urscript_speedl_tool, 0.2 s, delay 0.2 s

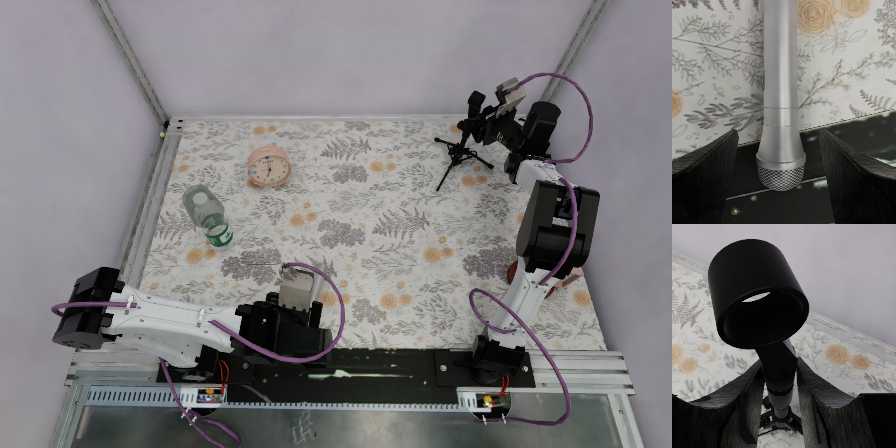R 326 757 746, -51 11 85, 86 0 51, 22. L -100 861 254, 17 77 62, 97 -2 -24, 60. Camera 945, -2 86 51, 100 2 0

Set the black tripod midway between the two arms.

speedl(in_tool([0.000, 0.000, 0.000, 0.00, 0.00, 0.00]), a=5) # right
rq_move(255) # right
speedl(in_tool([-0.010, -0.003, 0.025, 0.03, -0.05, 0.01]), a=5) # left
rq_move(75) # left
